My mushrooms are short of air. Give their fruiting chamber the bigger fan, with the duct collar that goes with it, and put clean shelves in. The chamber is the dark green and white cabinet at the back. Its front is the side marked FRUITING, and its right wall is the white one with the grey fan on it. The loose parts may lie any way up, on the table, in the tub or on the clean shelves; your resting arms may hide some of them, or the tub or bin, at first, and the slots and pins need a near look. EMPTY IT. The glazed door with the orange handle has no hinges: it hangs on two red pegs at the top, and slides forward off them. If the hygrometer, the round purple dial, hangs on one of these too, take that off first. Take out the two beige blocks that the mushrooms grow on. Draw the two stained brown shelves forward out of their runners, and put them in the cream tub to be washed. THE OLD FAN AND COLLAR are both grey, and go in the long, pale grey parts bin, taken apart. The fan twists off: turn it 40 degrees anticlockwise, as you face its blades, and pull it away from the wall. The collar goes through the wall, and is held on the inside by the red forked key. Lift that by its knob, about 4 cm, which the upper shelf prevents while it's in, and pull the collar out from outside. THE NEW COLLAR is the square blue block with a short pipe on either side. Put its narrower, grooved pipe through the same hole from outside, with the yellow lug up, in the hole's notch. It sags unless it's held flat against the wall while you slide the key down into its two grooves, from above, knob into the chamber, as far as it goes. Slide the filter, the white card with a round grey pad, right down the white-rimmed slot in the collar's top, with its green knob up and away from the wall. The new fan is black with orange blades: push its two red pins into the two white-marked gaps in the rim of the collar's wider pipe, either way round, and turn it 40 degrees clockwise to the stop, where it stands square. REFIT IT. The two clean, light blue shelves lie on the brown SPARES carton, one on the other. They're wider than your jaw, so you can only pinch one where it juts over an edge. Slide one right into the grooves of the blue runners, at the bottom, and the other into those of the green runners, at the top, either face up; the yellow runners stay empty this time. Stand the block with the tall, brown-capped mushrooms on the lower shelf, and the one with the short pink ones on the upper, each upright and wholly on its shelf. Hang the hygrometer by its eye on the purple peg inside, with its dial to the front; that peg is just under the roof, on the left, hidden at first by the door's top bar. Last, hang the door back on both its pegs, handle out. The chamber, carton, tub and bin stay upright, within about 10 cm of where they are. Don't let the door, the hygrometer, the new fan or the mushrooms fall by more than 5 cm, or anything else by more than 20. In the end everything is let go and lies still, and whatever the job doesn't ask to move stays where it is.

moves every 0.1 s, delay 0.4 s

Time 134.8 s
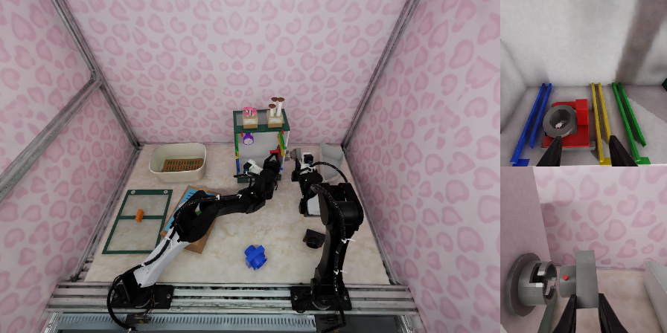C551 R556690414493499600600501507020 L527683411524500597500400500046

R501498498
R501498498
R501499498
R500501498
R500502498
R500503498
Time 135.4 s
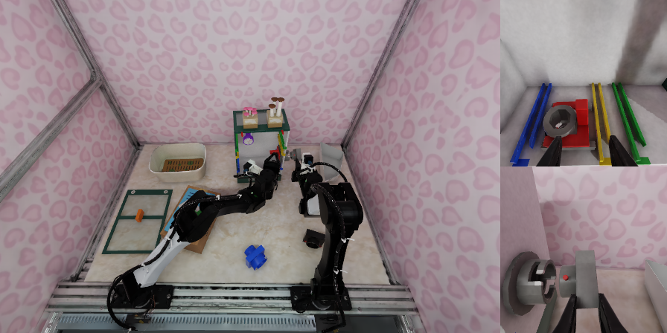C551 R556691414493498600600501507020 L527683411524500597500400500046

R500503499
hold
hold
hold
R513496504492503499490 L500500509499500501494
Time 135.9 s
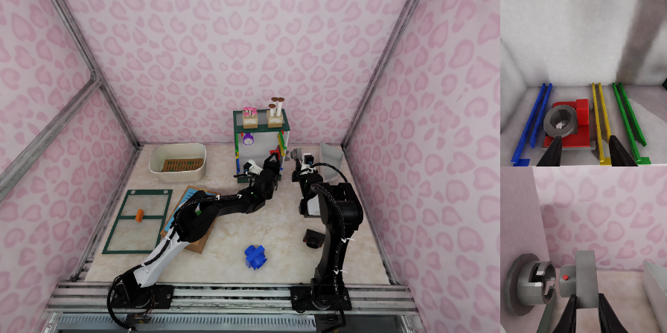C551 R557690414493497600600501507020 L527683411524500597500400500046

R526491508484505498490 L499500517499499501494
R537487509478506497490 L498500524499499501493
R540476510477506496490 L496499530499499501495
R537481507474505496490 L495498526
R533495504469504497490 L497497520
R532505500466504498490 L500497511
R533506496465504498490 L503496506
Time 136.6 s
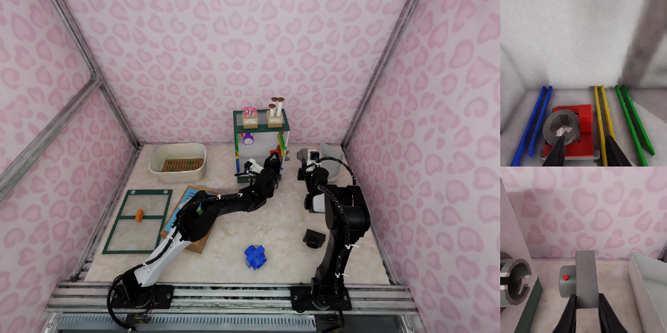C551 R566689415500511599600500500020 L527684414523500597500400500038

R533505492466504498490 L503496504500502501477
R532506490467504499490 L502495503500501500477
R520514488473503500490 L502495503500501500488
R517522487473503500490 L501498503
R515523486473502500490 L501498503
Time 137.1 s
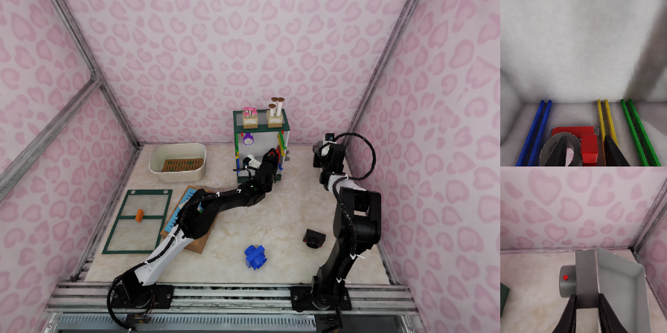C551 R583682420510539592599495491020 L526684420522501598501400501031

R517512491477503499490 L500498502
R516503491482503499490 L499498502
R511505488485502499490 L499499501
R507510489487501500490
R505513490488501500490
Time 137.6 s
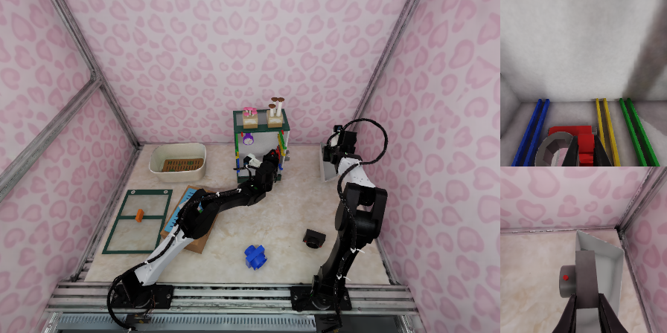C551 R593683420515562577599491488020 L527683420523501597501400501014

R505511492490501500490
R506507493491501500490
R506504494493501500490
R505501495494501500490
R503500494495500500490
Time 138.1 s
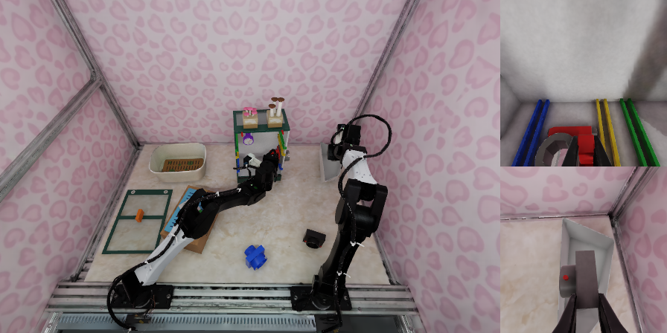C551 R598686419518571568598488486020 L527683420523501597501400501014

R500499495496500500490
R499497495496500500490
R499497496497500500490
R499497496497500500490
R499498496
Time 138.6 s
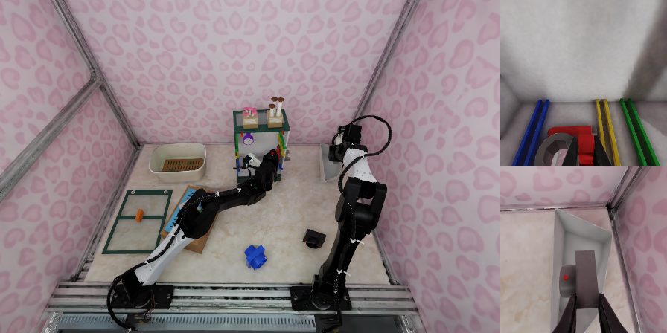C551 R600688419519574564598488486020 L527683420523501597501400501014

R498499496
R499500498
hold
hold
hold
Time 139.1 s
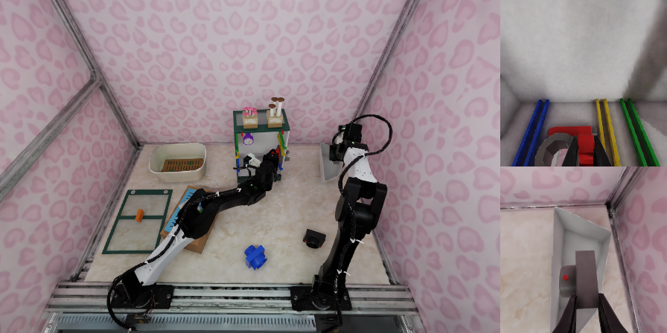C551 R600688418519576563598487486020 L527683420523501597501400501014

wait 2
R495511501500499500490
R490522502500498500490
R491530501
R492534500
R494531502
R497527504
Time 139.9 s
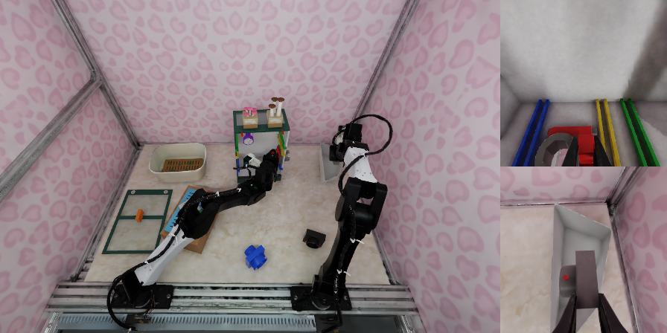C551 R600688417519576562598487486020 L527683420523501597501400501014

R497521504
R497518504
R498517503502500499490
R498517502
R497518501
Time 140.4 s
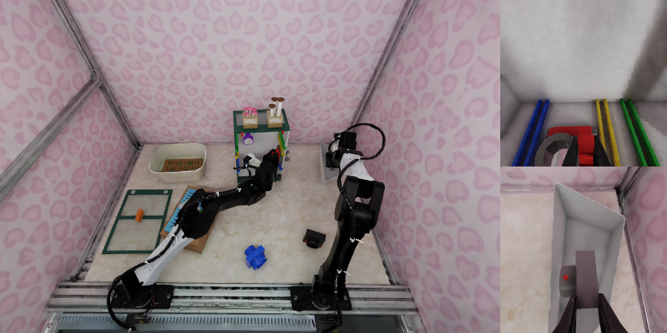C551 R598699416518578560598487487020 L527683420523501597501400501014

R499516500
R501515500501500500490
R501512499
R502513499
R502514499
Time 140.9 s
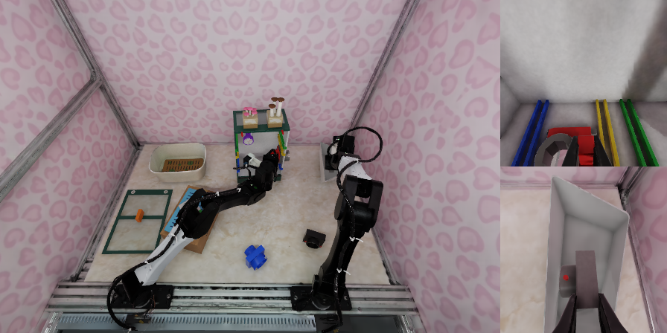C551 R599703417519577562598487487020 L527683421523501597501400501014

R501513499
R500512498
R500511497500501500514
R500510497500501500514
R500510497500501500512
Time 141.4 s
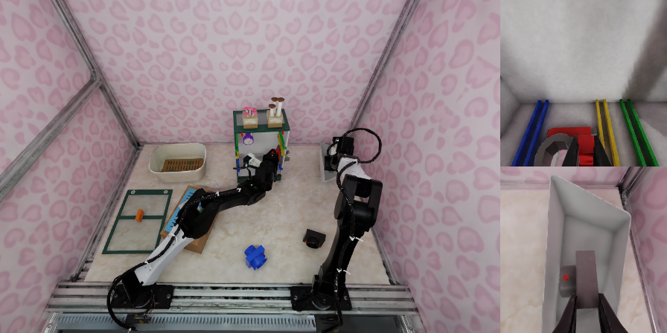C551 R599704418519576562598486487020 L527683421523501597501400501014

R499509497
R499508496
R500505498
R500502499
hold
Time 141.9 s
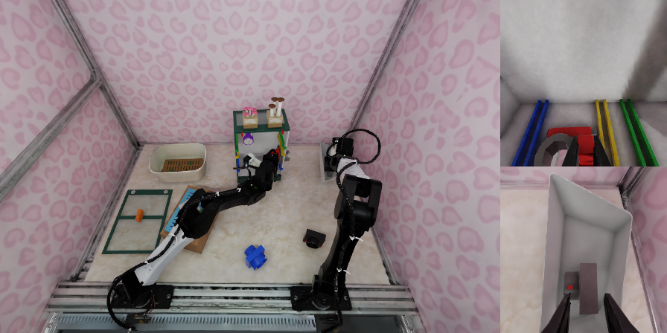C551 R599705418519575563598486487033 L527683421523501597501400501014

hold
hold
R499477498502500500500
R499454496504500499500
R496445485503500499500
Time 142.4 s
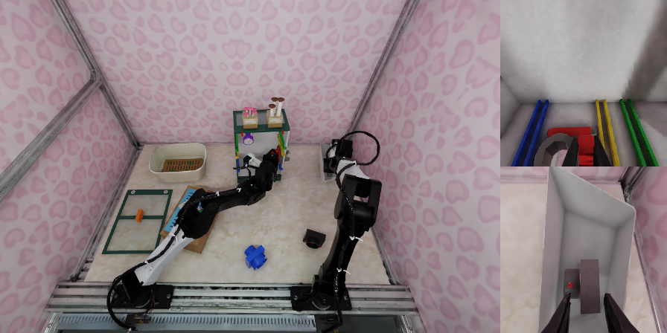C551 R599707418519576563598486487033 L527683421523501597501400501014

R494437477502500499500
R487433477503500504500
R481439478501500509500
R477461485497501517506
R472478491495502523506
R468491494492502527508
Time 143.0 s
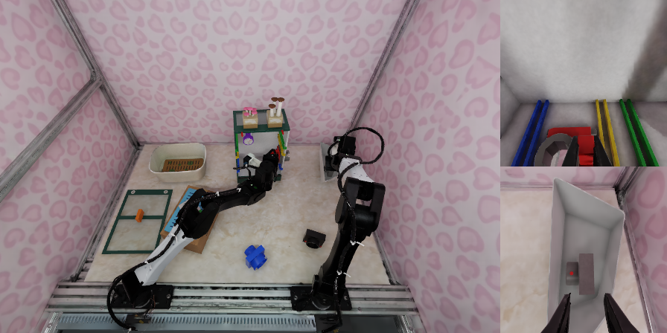C551 R598697414520575563598486486033 L527683421523501597501400501014

R467502495490503529505
R468508495489503531506
R469511493488504532500
R470507493488504532506
R470502495490504532505
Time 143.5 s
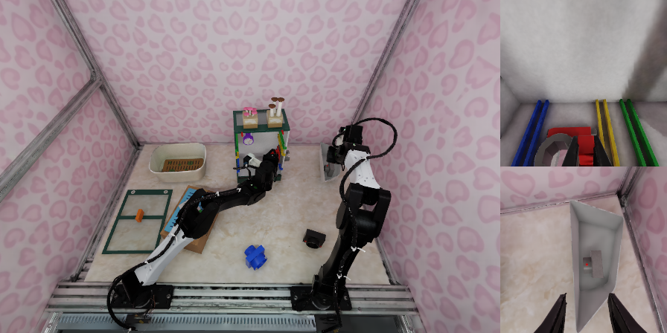C551 R592684411508578563598505481042 L527683421523501597501400501014

R470499496490504531506
R470498495490504532500
R469496495491504532506
R468495495491504532505
R469492496492504532506
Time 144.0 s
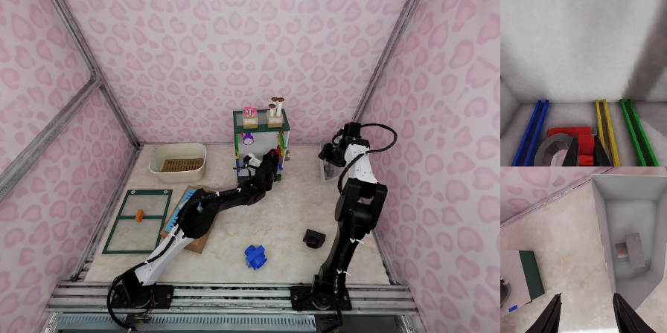C551 R583688412485582555590535473052 L527683421523501597501400501014

R470490500493504532500
R466491499493503532506
R463493498492502532505
R462493498492502532506
R463497497491502533500
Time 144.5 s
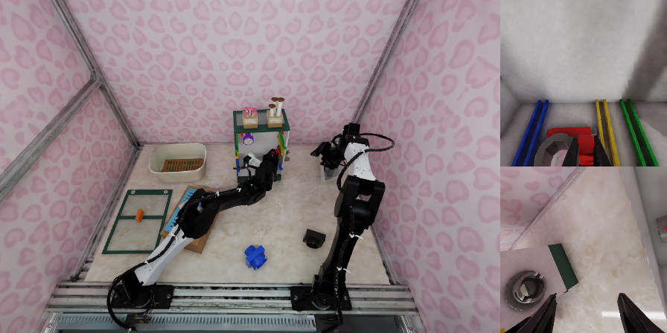C551 R574689413461577550571560463061 L527683421523501597501400501014

R463495497492502532505
R464489499493501532500
R465486500495502531500
R467484502495502531500
R470488502497501526500
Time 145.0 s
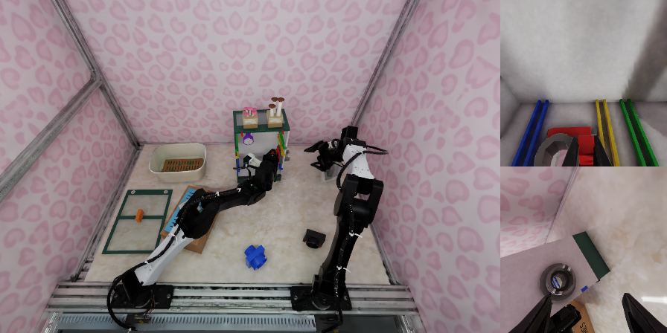C551 R564688413441565549544576452070 L527683421523501597501400501014

R474482504500499519500
R478480505503498513500
R481481504503497510500
R483486501502497508500
R484489500501497508500
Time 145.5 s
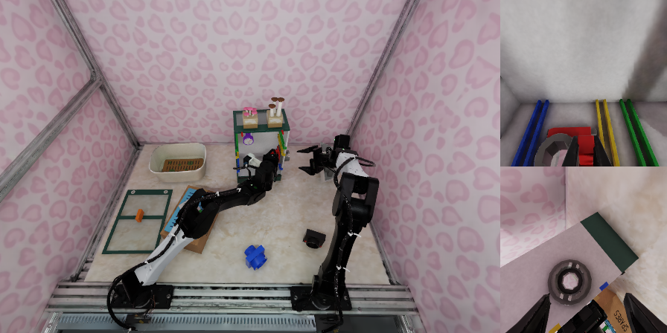C551 R555691414427549548515580441072 L527683421523501597501400501014

R484492499501497507500
R485493499501497507500
R487493498501497506500
R490492497501496505500
R492491496501496504500
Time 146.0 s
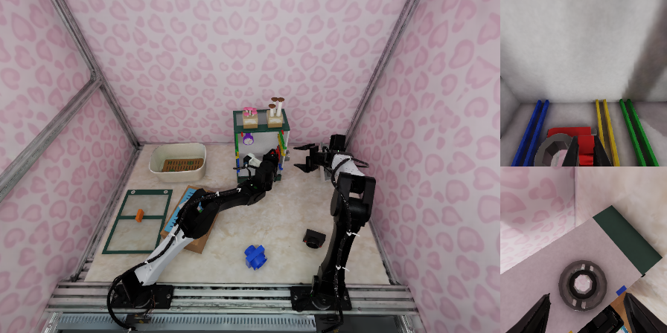C551 R550690417424542550507581442072 L527683421523501597501400501014

R492492495501496503500
R493492495502496503500
R493492495502496503500
R493493496501496502500
R495494496501497501500
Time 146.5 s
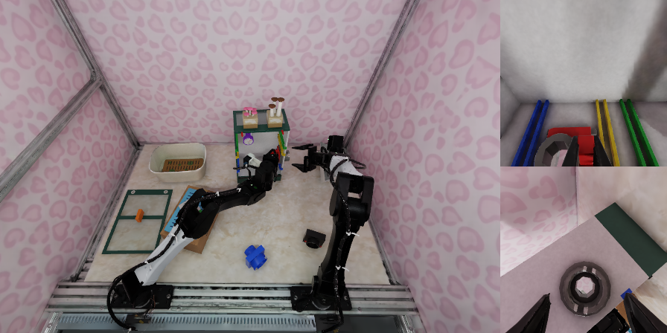C551 R549690418424540550504581442072 L527683421523501597501400501014

R497496497
R499496498
R500497499
R501497500
R501497500
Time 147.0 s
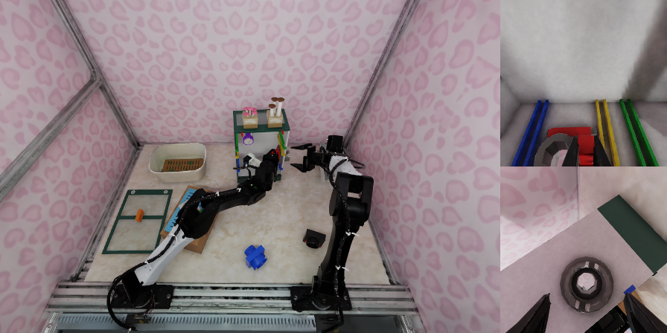C551 R547689417421538549504582442072 L527683421523501597501400501014

R501496501
R501496501
R501496502
R501495502
R501496502
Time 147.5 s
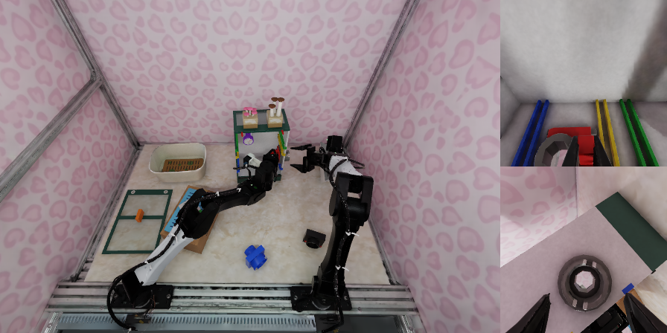C551 R547689417421538548504581442072 L527683421523501597501400501014

R501497501
R501498500
R501498500
hold
hold
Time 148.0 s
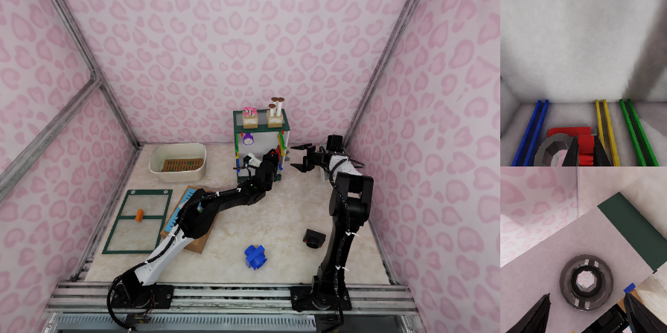C551 R547688417421538548504582442072 L527683421523501597501400501014

hold
hold
hold
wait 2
R495505504
R491507507
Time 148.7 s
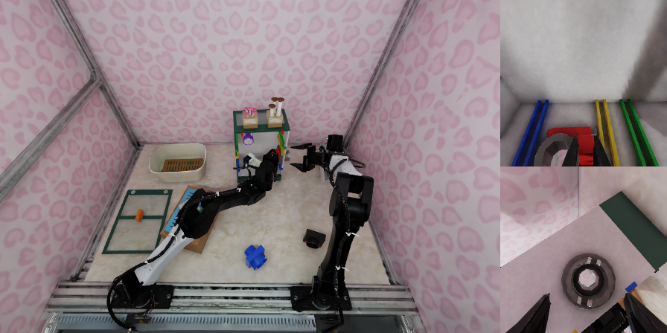C551 R547688417421538548504582443072 L527683421523501597501400501014

R491507508
R490509509
R491510510
R492511512
R492513512
R492516511499502500487
R492520510498502500487
R491518511500500500493
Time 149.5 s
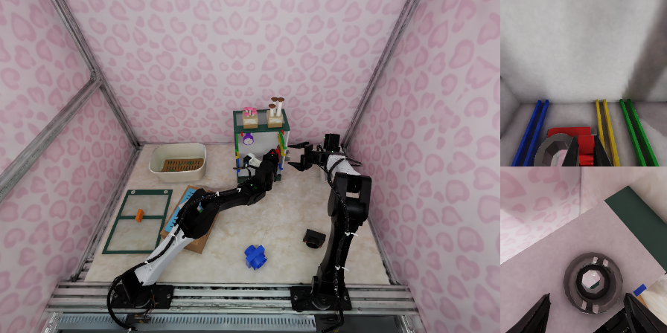C551 R543687418420537548505583444072 L527683421523501597501400501014

R491515511
R491514511503499499500
R493513511503500499500
R494513510503500499500
R494513510503500499500
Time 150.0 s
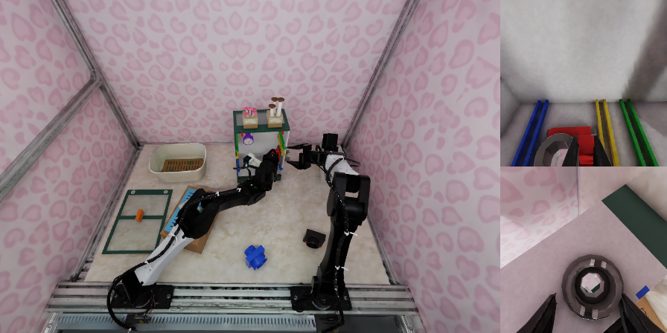C551 R542688418421538548503580441061 L527683421523501597501400501014

R495511509
R498508506
R503504502
R503503500
R503503499
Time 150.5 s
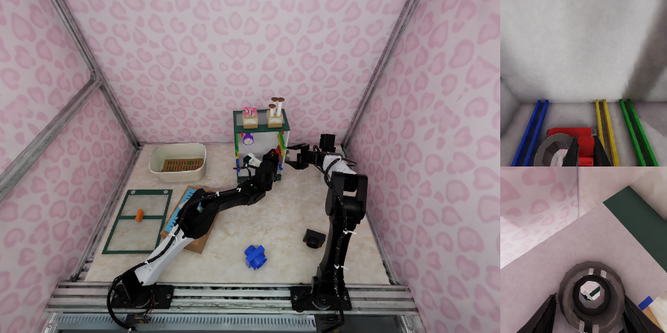C551 R540690420421538548504582443060 L527683421523501597501400501014

R502503499
R502503499
R502503499
R502502499
R501502499
R501502498
R500502498
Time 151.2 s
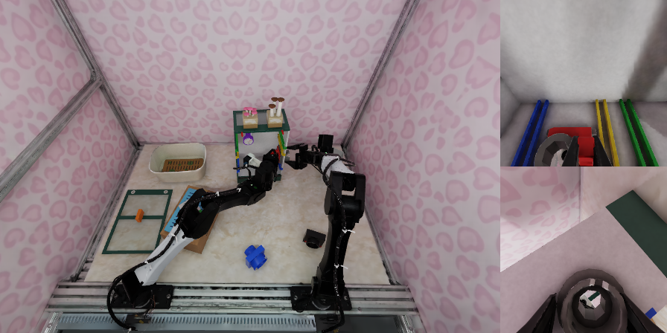C551 R540690421421537549504583444060 L527683421523501597501400501014

R500502498
R500502498
R500502498
R499502498
R499502498
R500502498
R500502498
R500502499
L499486500501500499500
L498472499502500498500
L499470499
L499469499501500499500
L499467499
L499466499501500500500
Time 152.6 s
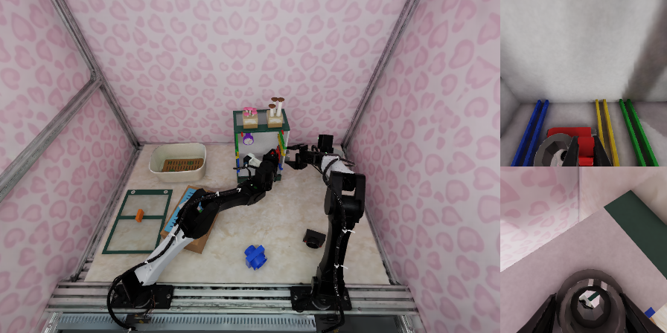C551 R540691421421538548504582443060 L527683421523501597501400501014

L498466499
L498466498
L498468498502500498500
L497467498503500497500
L497467498503500497500
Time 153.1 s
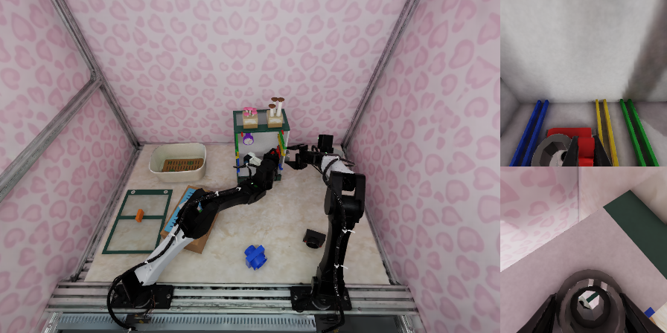C551 R540691421421538548504582443060 L527683421523503597503400503014

L498467498503500497500
L498468498503500497500
L498468498504500496500
L498469498505500496500
L497469498505499495500
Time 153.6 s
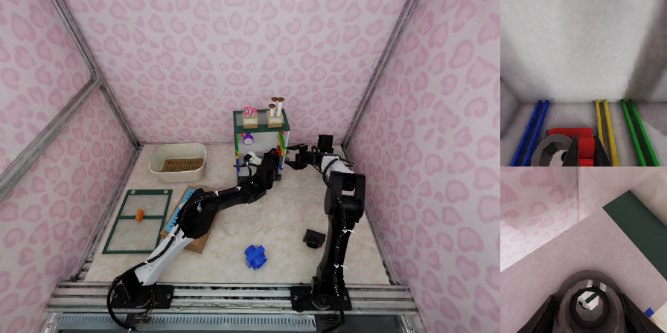C551 R540691421421538548504582443060 L527683421523505597504400504014

L497470499505499495500
L497471499506499495500
L497475500505499495500
L498490501503499497500
L503527503497500503500
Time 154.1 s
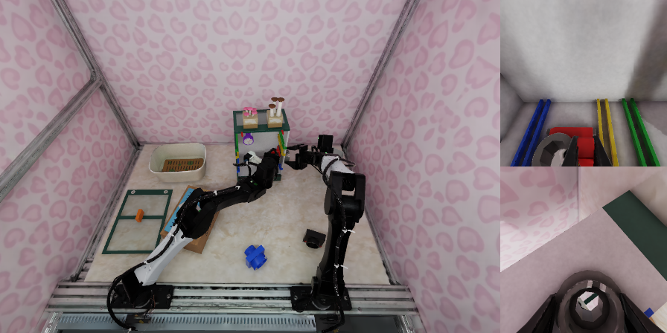C551 R540691421421538548504582443060 L527682421524507597506400506014

L505540504495500508500
L505539503495500508500
L505538503495501507500
L505536503495501505500
L504533503495501504500
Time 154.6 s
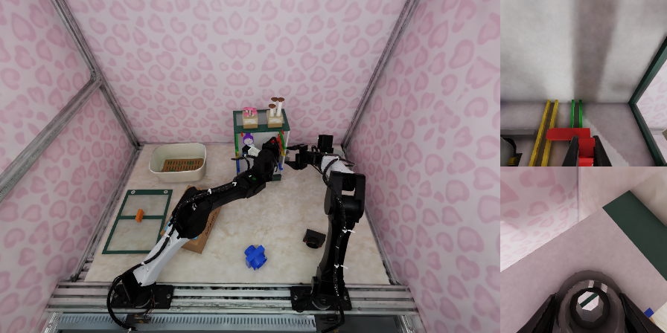C551 R540691421421538548504582443060 L526664420523496597494400497014

L503527502495501503500
L501515500497501502500
L500507500
L500505499
L500503499
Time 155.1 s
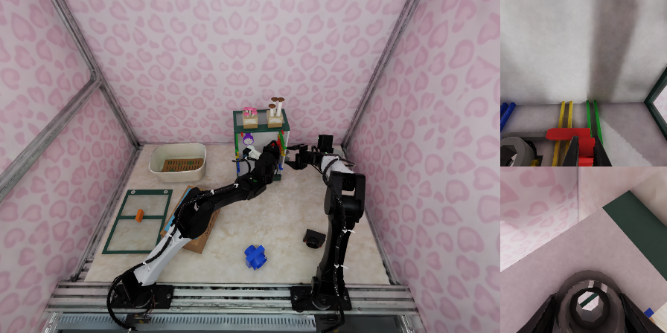C551 R540691421421538548504582443060 L526671421522498597499400498014

L500502499
hold
L500496500
L500495500
L499495500
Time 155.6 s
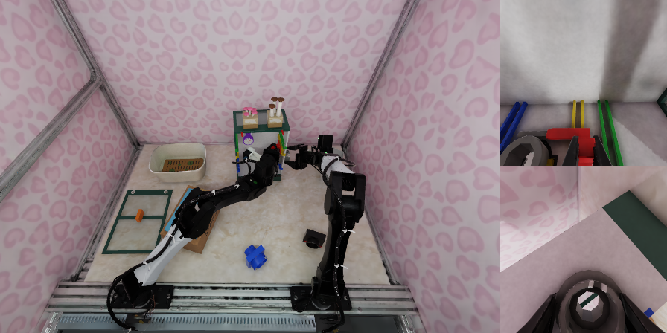C551 R540691421421538548504582443060 L526675421523500597501400500014

L499494500
L499494500
R500499500500500501460 L499494500500500499486
R500499500500500501460 L499495500500500499486
R499497501501500500460 L499494500501500499488
R499497501501500500460 L499494500501500499488
R500497501501500500460 L499494500501500499488
